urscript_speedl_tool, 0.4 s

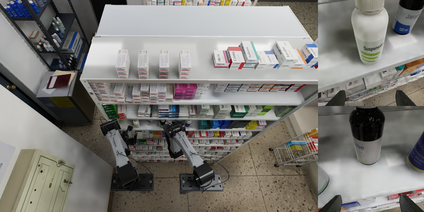R 124 1193 482, 16 46 87, 98 -2 -17, 74. L -192 1188 456, 28 54 79, 95 0 -33, 64. Camera 1226, 1 86 51, 100 -1 0

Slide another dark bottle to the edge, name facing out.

speedl(in_tool([0.046, 0.010, 0.127, -0.01, 0.18, -0.01]), a=5) # right
rq_move(49) # right
speedl(in_tool([0.000, 0.000, 0.000, 0.00, 0.00, 0.00]), a=5) # left
rq_move(78) # left
